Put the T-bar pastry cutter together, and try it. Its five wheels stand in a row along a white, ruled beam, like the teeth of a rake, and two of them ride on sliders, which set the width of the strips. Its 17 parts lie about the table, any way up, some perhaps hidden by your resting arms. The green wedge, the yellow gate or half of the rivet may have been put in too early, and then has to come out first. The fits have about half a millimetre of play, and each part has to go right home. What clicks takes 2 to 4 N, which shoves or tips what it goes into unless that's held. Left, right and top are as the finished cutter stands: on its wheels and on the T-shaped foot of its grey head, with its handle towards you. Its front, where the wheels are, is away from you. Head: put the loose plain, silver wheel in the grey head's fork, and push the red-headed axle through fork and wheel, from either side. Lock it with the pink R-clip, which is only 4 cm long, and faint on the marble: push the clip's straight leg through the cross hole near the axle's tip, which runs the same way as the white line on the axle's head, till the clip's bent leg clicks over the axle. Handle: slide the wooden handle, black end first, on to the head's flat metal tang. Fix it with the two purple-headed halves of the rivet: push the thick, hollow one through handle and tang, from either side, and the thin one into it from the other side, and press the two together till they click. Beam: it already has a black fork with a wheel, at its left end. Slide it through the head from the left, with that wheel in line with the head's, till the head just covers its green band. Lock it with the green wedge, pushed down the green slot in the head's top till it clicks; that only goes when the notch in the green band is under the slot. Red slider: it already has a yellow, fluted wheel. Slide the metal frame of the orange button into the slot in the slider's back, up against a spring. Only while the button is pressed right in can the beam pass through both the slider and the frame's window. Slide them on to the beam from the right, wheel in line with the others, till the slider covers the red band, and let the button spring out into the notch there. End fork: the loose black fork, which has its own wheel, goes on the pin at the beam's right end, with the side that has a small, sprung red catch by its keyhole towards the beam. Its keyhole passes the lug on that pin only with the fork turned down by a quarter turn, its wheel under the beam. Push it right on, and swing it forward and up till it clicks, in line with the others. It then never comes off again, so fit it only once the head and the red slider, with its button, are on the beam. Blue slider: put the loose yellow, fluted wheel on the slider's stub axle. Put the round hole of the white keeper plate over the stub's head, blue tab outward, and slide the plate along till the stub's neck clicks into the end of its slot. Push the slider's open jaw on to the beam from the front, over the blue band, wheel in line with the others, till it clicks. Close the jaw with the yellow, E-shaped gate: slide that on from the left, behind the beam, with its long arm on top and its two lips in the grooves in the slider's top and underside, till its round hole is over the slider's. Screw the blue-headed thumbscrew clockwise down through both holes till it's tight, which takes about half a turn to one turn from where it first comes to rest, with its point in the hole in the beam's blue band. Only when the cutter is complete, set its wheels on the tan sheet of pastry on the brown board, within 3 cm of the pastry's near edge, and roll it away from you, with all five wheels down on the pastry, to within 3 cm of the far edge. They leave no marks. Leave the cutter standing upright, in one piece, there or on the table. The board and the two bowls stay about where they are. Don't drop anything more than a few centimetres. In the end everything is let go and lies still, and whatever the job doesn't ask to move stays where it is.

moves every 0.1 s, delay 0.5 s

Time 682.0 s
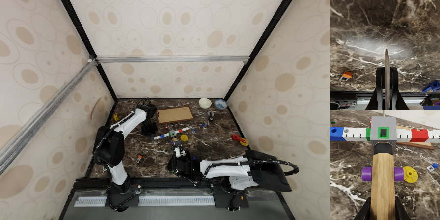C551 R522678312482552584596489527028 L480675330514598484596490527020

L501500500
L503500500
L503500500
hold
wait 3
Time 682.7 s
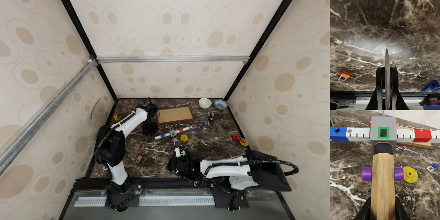C551 R522678312482552584596489527028 L481674330514598484596490527020

hold
hold
L501501501
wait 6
L500500500500500500514
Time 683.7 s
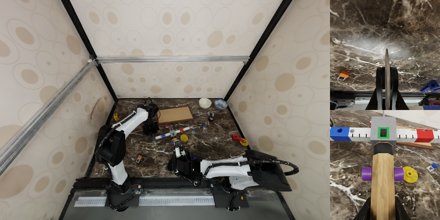C551 R522678312483552584596488527028 L482674331514598484596491527020

L500500500500500500511
L500500500500500500510
hold
hold
L498499501
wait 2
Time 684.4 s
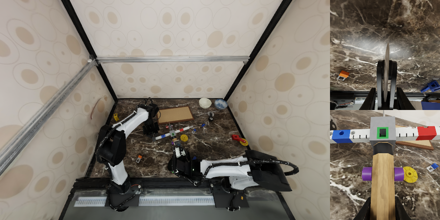C551 R522678312483552584595488527028 L482675330514598484596491527031

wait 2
L498493501
L498488502
L496479511
L493474518501501500500
L486481528502503500500
L480490533504505500500
L476498533504507500500
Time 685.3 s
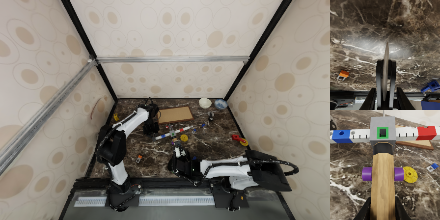C551 R522678312483552584595488527028 L483673331514598484596491527031

L482501521502506501500
L481503523505508500500
L478504526508509500500
L473505535511510499500
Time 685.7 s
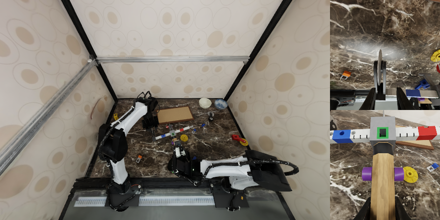C551 R522677312482552584596489527028 L481666340516598489596487526031

L478505531510508500500
L479506533512510499500
L478507534514511499500
L475508537516512498500
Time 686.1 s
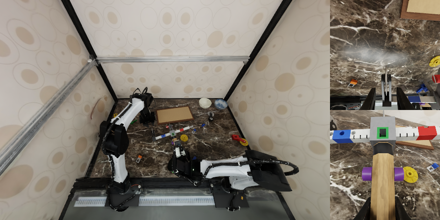C551 R522677312482552584596489527028 L475666347517598491597485521031

L470511540518512497500
L468514539519514497500
L475515532516513497500
L475514532518514497500
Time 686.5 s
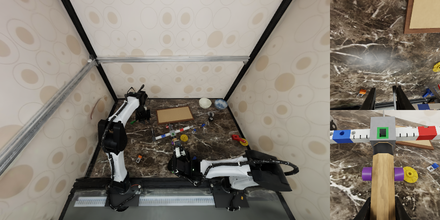C551 R522677312482552584596489527028 L468667355518598498598482513031

L474514533521516496500
L480512527518514496500
L477510527520514496500
L476508530523516495500
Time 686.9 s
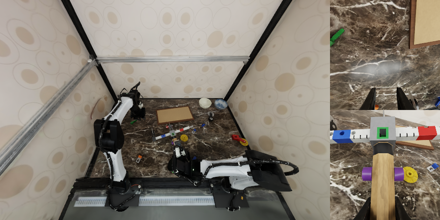C551 R522677312482552584596488527028 L457670364520597510598479503031

L472511528526518495500
L467510527528518495500
L469509523529519495500
L472506522530520495500
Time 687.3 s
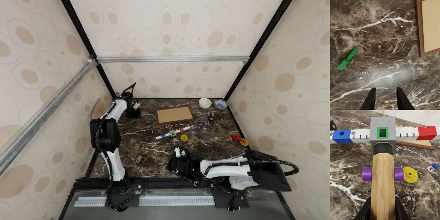C551 R522677312482552584596488527028 L449675370525595521597477490031

L474507518531521495500
L474509514531521495500
L476511507530521495500
L477511502530521496500
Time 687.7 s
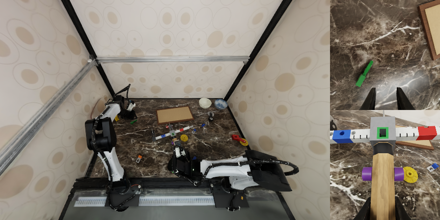C551 R522677312482552584596488527028 L437681374533588533593474474031

L480510495531521496500
L484509491530521496500
L492504493525517497500
L500502492521514497500
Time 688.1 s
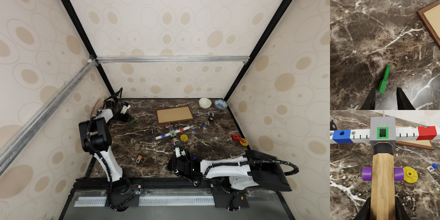C551 R522677312482552584596488527028 L427686376544577546587477456031

L507501490518512498500
L508503487516510498500
L506502488514508498500
L502500490513506498500
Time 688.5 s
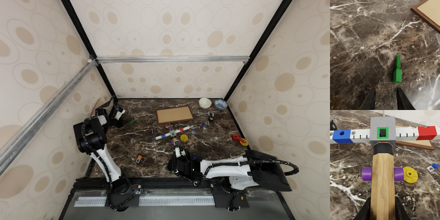C551 R522677312482552584596488527028 L419691372554564554578484440031

L502497494513506499500
L502496496511505499500
L504497500509504499500
L506498503507503498500
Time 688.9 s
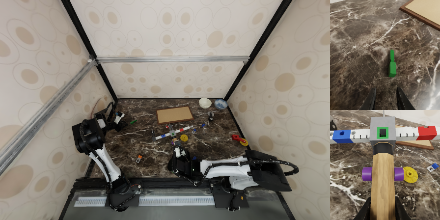C551 R522677312482552584596488527028 L421694367560558555573489432031

L507500505506502498500
L508502504505502498500
L507502502504501497500
L507502501503502497500
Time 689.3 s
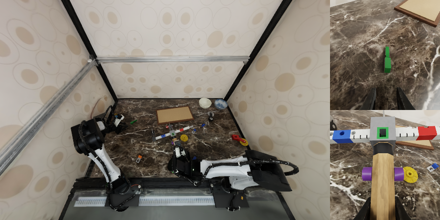C551 R522677312482552584596488527028 L421694366562555556570493429031

L507500501503502497500
L507500501503502497500
L507499501503502497500
L507499501503502497500
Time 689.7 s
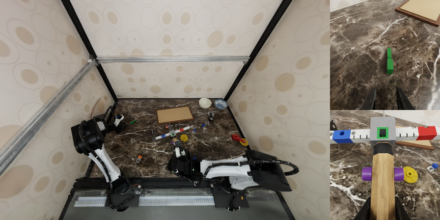C551 R522677312482552584596488527028 L420695367561554558571496429031

L507499501503502497500
L507499501503502497500
L507499501504502497500
L506499500503502498500
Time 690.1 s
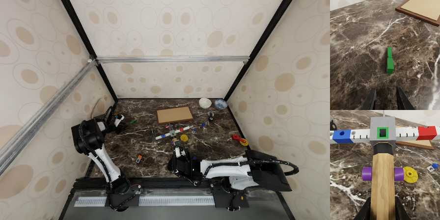C551 R522677312482552584596488527028 L420695367561554558571495430031

L504499500
L503499500
L503499500
L502499500
L502499500
L502499500
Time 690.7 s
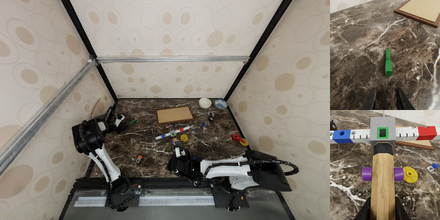C551 R522678312482552584596488527028 L422695367563552558570496429031

L502500500
L502499500
L502500499
L502500499
L502499500
L507502502
L511505505502500501500
L515508508
L515509509501499503500
L507506509502498504500
L503507509501497504500
L501507509501497503500
L501508509501498503500
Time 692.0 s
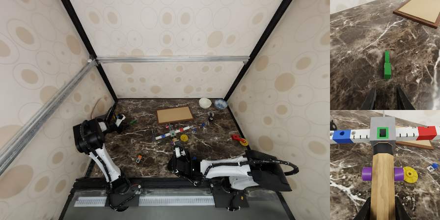C551 R522678312482552584596488527028 L425696368564551558569496428031

L502509508
L502508507
L500506506
L500505506500498502500
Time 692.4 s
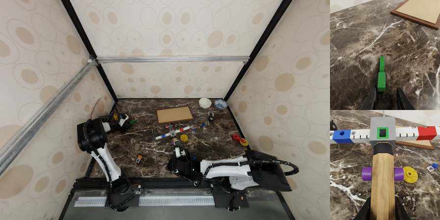C551 R522678312482552584596488527028 L428697370563551559569497428031

L501506507
L500506505
L499506504
L497506502499498503500
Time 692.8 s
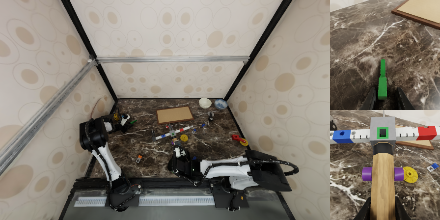C551 R522678312482552584596488527028 L430699372563551558569497428031

L497506502499498503500
L497506501499498503500
L497506501499498503500
L497506501499499502500
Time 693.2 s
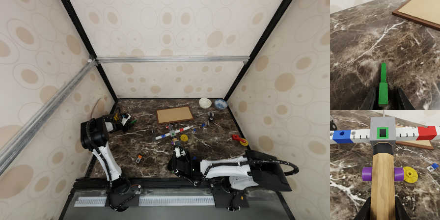C551 R522678312482552584596488527028 L431699373563551559569498428031

L497506501
L497506501
L497506501
L497506501
L497506501
L497506500499498503500
L497506499499498502500
L498506499499498502500
L498506498
L498506498
L498507497
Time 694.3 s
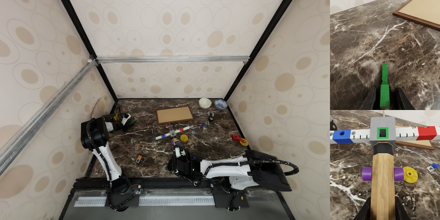C551 R522678312482552584596488527028 L431699374563550559569498428031

L499507497
L499507496497499501500
L499507496497499501500
L499507496497499501500
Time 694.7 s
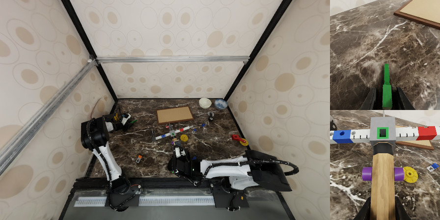C551 R522678312482552584596488527028 L431699375562551560570500428031

L499507496497499501500
L499507496497499501500
L499507496497499501500
L499507496497499501500
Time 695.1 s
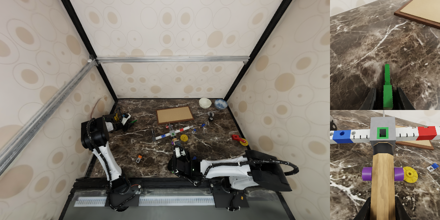C551 R522678312482552584596488527028 L431699375562551560570500428031

L499507496497499501500
L499507496497499501500
L499507496497499501500
L499506496
L499505497
L500505497
L500505497
L499505497
L499505497
L500505497
L499505497
L499505497
L499505497
L499505497
L500506496
L500506496
L500506496
L500506496
L500506496
L500506496
L500506496
L500506496
L500506496
L500506496
L500506496
L500506496
L500506496
L500506496
L500506496
L500506496497499500470
L500506496497499500470
L500506496497499500489
L500506496497499499491
L500506496497499499491
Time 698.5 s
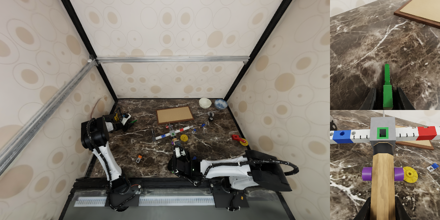C551 R522678312482552584596488527028 L431699375562551560569501428031

L500506496497499499491
L501506496
L500506496
L500506496
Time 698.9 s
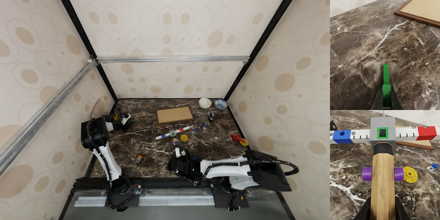C551 R522678312482552584596488527028 L430699375562551560570501428010

L500506496
L501506496
L501506496
L501506496
L501506496
L501506496
L501506496
L500506496
L500506496497499500491
L501506496
L501498496
L501490497
L501484497497499500491
L501477497
L501471499
L501465501
L500467504503501499491
L500468508506501499491
L500468511508502500491
L500468511509502500491
L500468512509502500491
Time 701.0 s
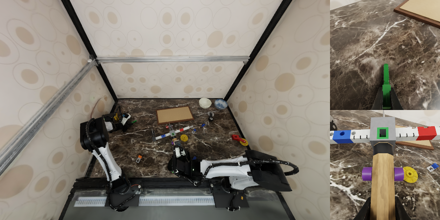C551 R522678312482552584596488527028 L430699372560556557571496430010

L500468512510502500491
L499469512510502500491
L499468512510502500491
L500468512510502500491
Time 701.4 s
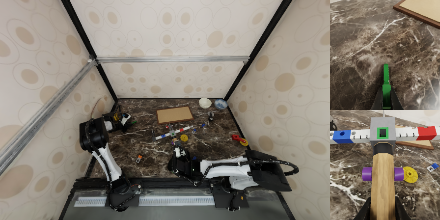C551 R522678312482552584596488527028 L430698371560557556571493430010

L499468512510502500491
L499469512510502500491
L500468512510502500491
L499468512510502500491
L500500500500500500491
hold
hold
L501498500
L500499500
hold
L500500500
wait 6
L500493500
L500487500
L500482500
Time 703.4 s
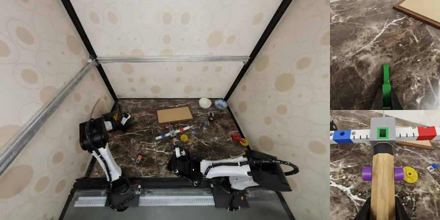C551 R522678312482552584596488527028 L431698371560557556571493430010

L501476500
L500470500
L499465503
L498466506503500502491
L498467509506501502491
L498467512508501502491
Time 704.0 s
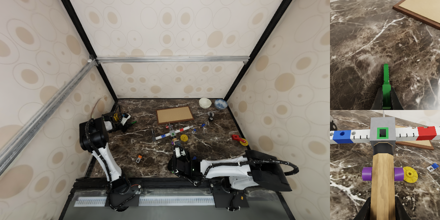C551 R522678312482552584596488527028 L431698370561557555571491430010

L498468513510501501491
L498468514510501501491
L498468514510501501491
L498468514510502501491
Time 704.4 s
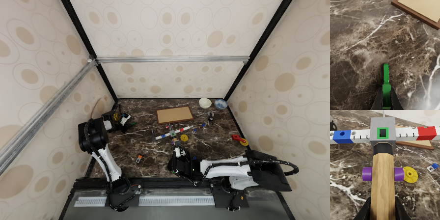C551 R522678312482552584596488527028 L431698368560561551572486432010

L498468514511502502491
L498468514511502502491
L498468514511501502491
L498468514511501502491
L498468514511501501491
L498468514511502502491
